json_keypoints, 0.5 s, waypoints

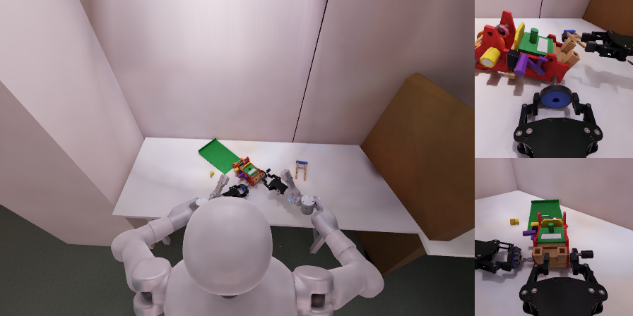R 572 -148 91, 71 68 -18, 69 -72 0, 35. L 536 -19 31, 61 -75 -27, -70 -66 26, 54. Camera -122 -31 1109, 63 4 -78, 4 -100 -1
{"right": {"points": [487.1, -229.5, 113.3, 553.1, -127.9, 91.4, 591.2, -167.6, 91.3]}, "left": {"points": [463.1, 70.6, 63.1, 510.2, -43.5, 40.3, 562.0, 5.5, 21.2]}}

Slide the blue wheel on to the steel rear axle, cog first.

{"right": {"points": [486.0, -230.2, 107.5, 553.7, -130.1, 84.4, 590.8, -169.3, 86.2]}, "left": {"points": [463.6, 71.4, 64.1, 514.7, -38.9, 39.9, 558.3, 2.4, 23.8]}}
